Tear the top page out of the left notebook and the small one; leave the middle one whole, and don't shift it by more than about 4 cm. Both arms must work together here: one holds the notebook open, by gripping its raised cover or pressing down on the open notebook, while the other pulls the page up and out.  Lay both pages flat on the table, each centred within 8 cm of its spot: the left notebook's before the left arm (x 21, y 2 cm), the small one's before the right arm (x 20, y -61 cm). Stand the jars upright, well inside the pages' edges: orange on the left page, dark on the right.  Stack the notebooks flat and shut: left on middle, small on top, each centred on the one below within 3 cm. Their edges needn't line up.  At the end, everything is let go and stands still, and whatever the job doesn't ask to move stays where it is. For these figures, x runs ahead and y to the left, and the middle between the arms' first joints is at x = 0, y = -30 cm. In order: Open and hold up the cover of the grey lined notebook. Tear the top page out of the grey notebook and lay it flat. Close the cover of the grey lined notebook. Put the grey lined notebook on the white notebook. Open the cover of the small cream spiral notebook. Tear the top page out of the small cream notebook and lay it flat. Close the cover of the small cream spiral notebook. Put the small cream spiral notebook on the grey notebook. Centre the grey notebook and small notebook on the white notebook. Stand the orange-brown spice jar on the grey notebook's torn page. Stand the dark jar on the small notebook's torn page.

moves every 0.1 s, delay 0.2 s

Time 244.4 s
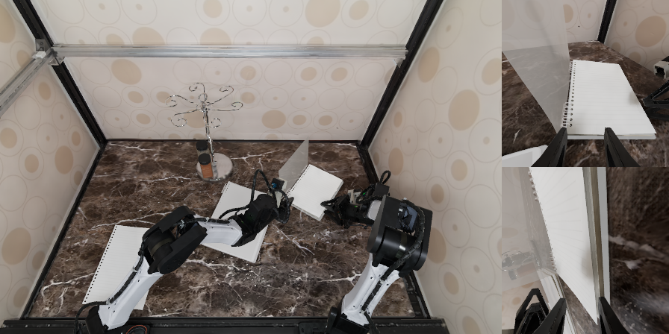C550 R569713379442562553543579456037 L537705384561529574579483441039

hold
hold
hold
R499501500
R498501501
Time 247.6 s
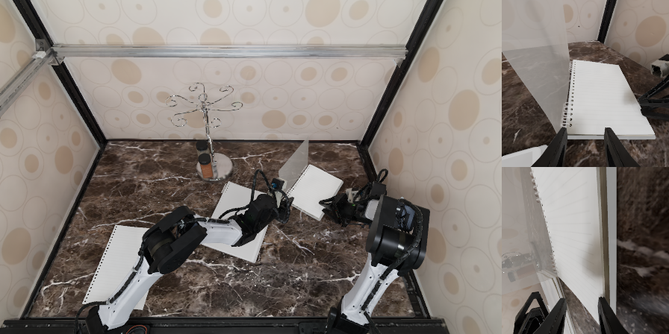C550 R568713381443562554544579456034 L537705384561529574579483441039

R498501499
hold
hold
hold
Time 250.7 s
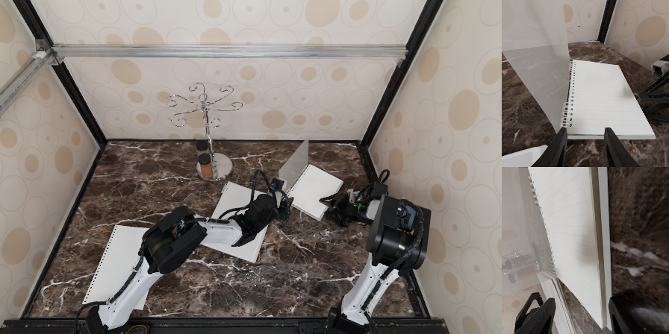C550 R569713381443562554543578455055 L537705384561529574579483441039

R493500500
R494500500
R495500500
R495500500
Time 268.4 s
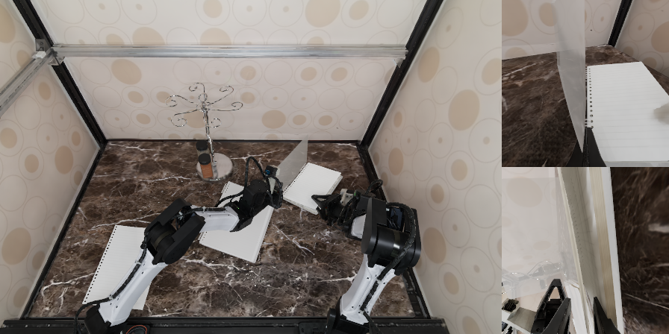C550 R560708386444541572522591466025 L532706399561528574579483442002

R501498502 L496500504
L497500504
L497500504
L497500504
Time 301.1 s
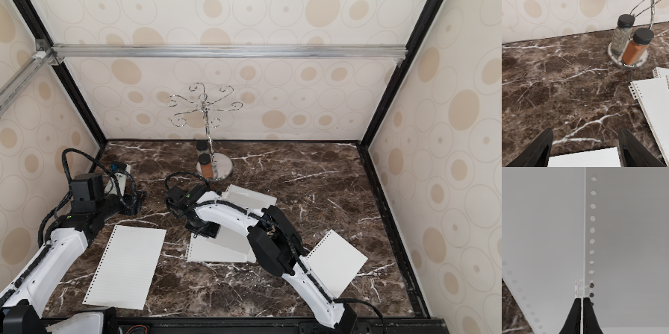C550 R470713354509597521595498468005 L415677368516559579598499481068

R493495490502484498496
R491495486502482499496
R489496483500481499496
R488496480499481500496
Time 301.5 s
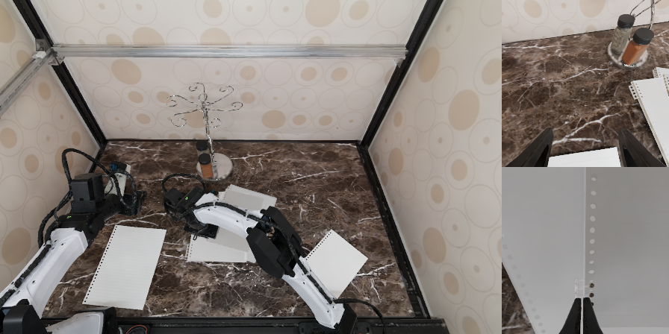C550 R469713354509596525597497477005 L415677368516559579598499481068

R488496479498482500496
R489496479497484501496
R489497478497486501496
R490497478496487501496
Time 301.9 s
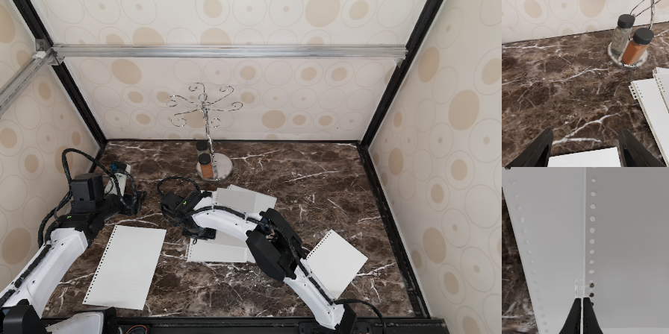C550 R466713352507596529599496489005 L415677368516559579598499481068

R490497478496488501496
R491498478496490501496
R493499479496492500496
R495499481496493500496
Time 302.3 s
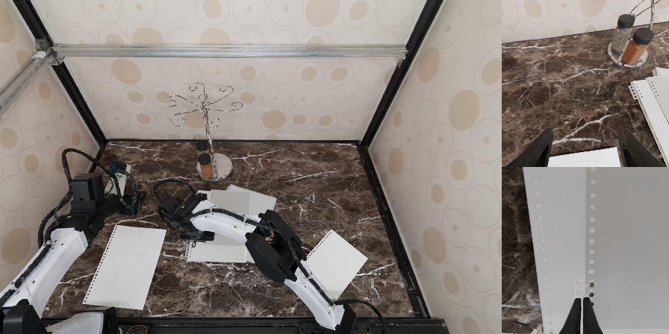C550 R465713350504595530600497496005 L415677368516559579598499481068

R495498481495494501496
R496498482495495501496
R497499483495495501496
R497498483495495500496
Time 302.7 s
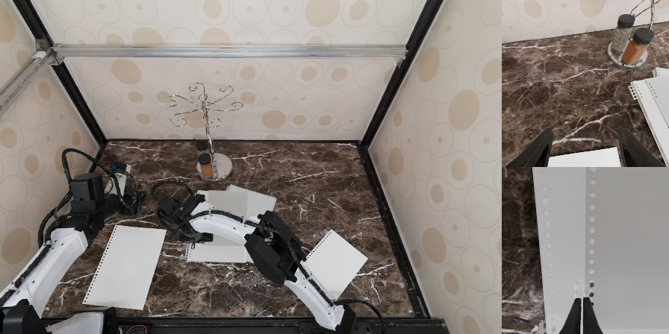C550 R464713350504595530600497498005 L415677368516559579598499481068

R497498483495495500496
R497498483495495500496
R497498483495495501496
R496498483495495501496
R497498483495495501496
R497498483495495500496
R497498483495495500496
R497498483495495500496
R496493482495495501496
R495488480495495501496
R494488481495495501496
R494489481495495501496
R497491485496496500496
R501493491497497500496
R503495494497498499496
R503498494497498499496
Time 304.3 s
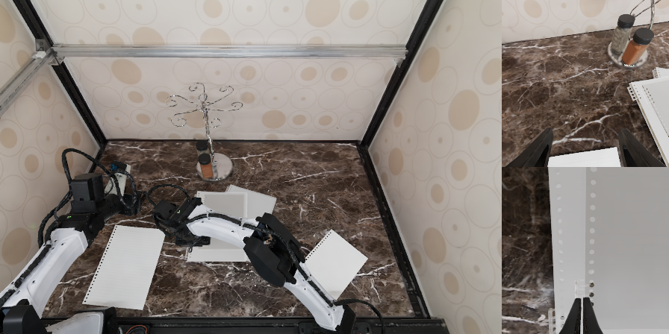C550 R462713347502596528600498501005 L415677368516559579598499481068

R503498494497498499496
R503497494497498499496
R503497494497498499496
R503497494497498499496
R503497494497498499496
R503497495497498499496
R503497495497498500496
R503497495497498500496
R503498495497498499496
R503498495498498500496
R503498495
R502498495
R502498495
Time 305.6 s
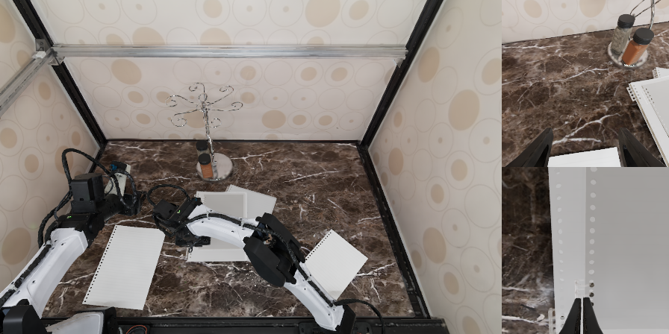C550 R462713346502596528600497502005 L415677368516559579598499481068

R502498495
R502498496
R502498495
R502498496
R502498497
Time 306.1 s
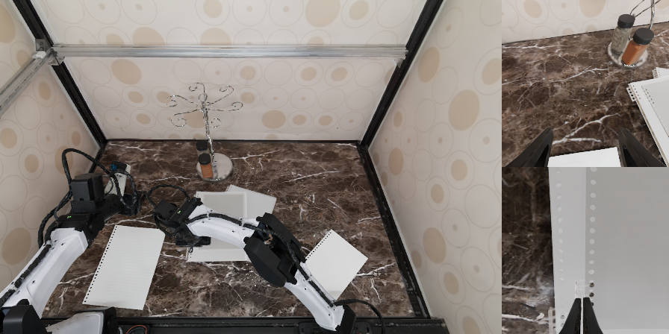C550 R462713346501596528600498503005 L415677368516559579598499481068

R502498499
R502498499
R502499499
R502499500
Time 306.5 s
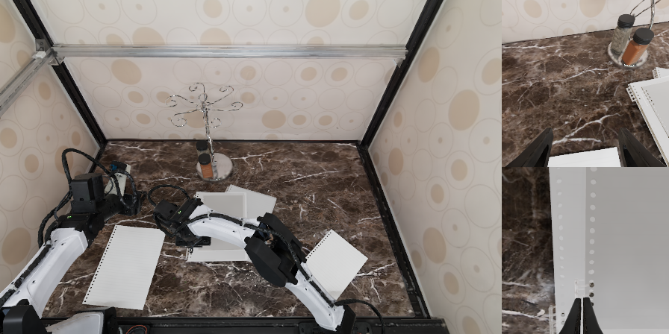C550 R462713345501596527600499503005 L415677368516559579598499481068

R502499500
R502499500
R502499500
R502499500
R502499501
R502499501
R502499501500500499522
R502499501500501499522
R501498503502501499516
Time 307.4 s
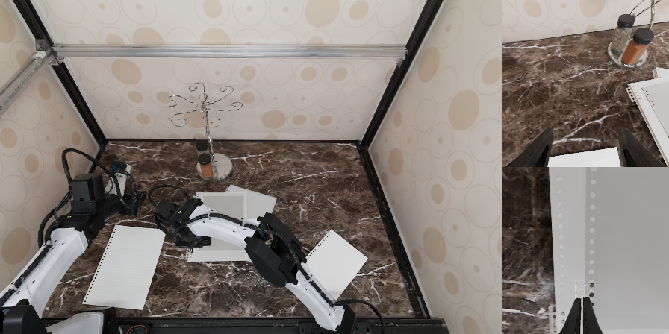C550 R462713344501597524600498503009 L415677368516559579598499481068

R497496512506501501500
R496496513506502501500
R496496513506502501500
R496496513506501501500
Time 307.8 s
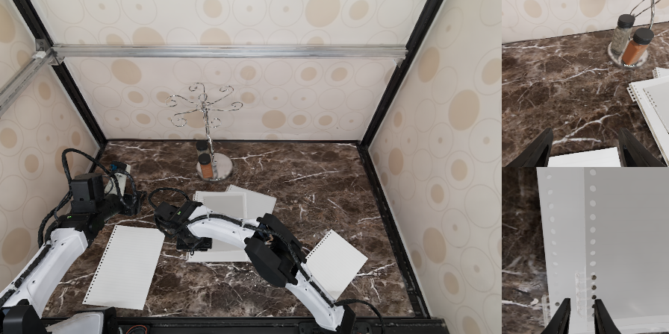C550 R463714342502598520600497504025 L415677368516559579598499481068

R496497512506501502500
R496483510504501502500
R496468508503501502500
R496455505
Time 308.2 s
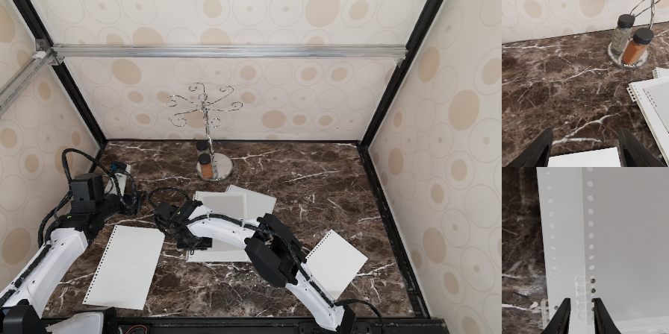C550 R463713343503597524600496504025 L415677368516559579598499481068

R501465501
R516471499500501498500
R529474498501502496500
R535466500503503498500
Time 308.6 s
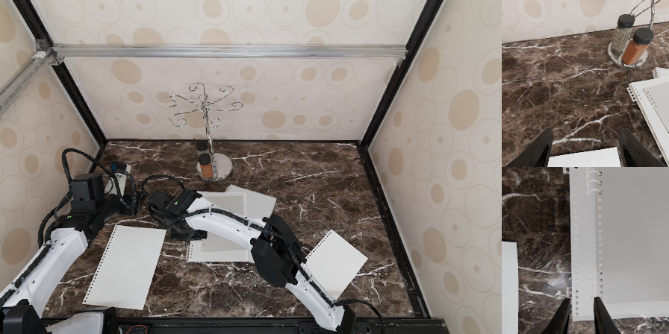C550 R460701346500596528600499503025 L415677368516559579598499481068

R527463502503503501500
R531464506506504503507
R537472507507504502507
R545479507508504501500
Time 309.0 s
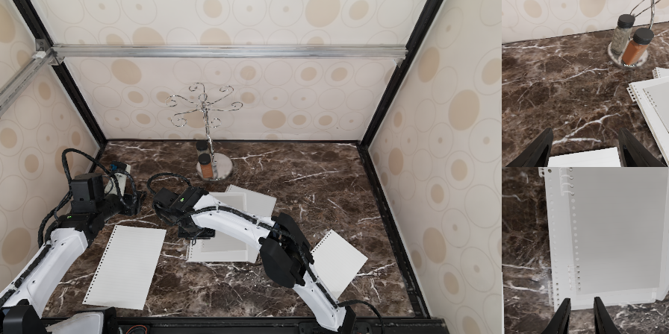C550 R469695346504595530600496501028 L415677368516559579598499481068

R531479509508503503500
R529477512509503504500
R530477512510503504500
R539479510510503503500
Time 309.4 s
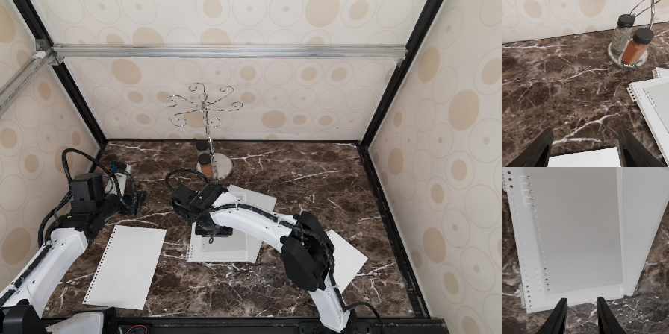C550 R482692347508594534600493495032 L415677368516559579598499481068

R531479510509502503500
R530478511510502504508 L509507492496498501491
R532480511510502503508 L519514484491497501491
R540482510510502502500 L526520476487495501495
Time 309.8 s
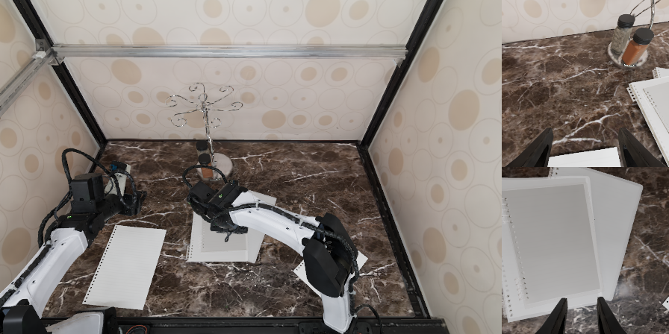C550 R493689349510591540599493490035 L415678368515560579598499482063

R531482510509502502500 L517517478489494501500
R530480510510502503500 L513519477488491501493
R532481510510501503500 L513522475486490502493
R540483509510502502500 L518525472484490502500
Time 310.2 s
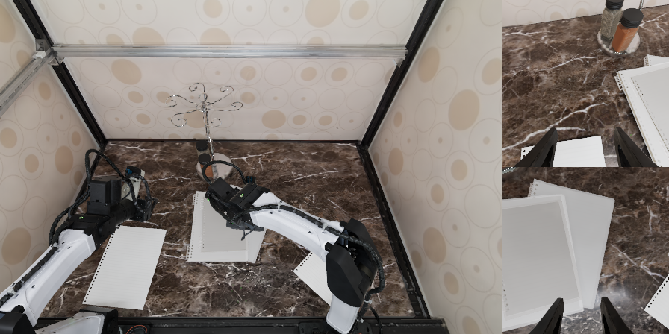C550 R505686352513588545599494485039 L424682363514568572598498482056

R532482510509502502500 L513521477487491502500
R530482510510501502508 L511521478487489502493
R532484510510501501508 L513521478486489503493
R540485508510502500500 L519522475485489503500
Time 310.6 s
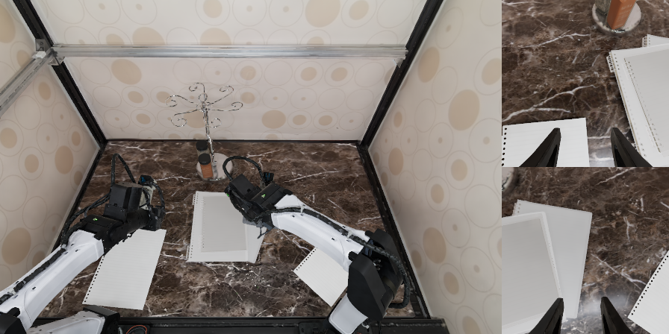C550 R516682354515585551598495480043 L432688355510577563599498487049

R532484509509502501500 L513514481488490502500
R530483509510501501500 L511513481489489502492
R532485509509501501500 L514514480488489502492
R540486508509502500500 L519518476486489503500
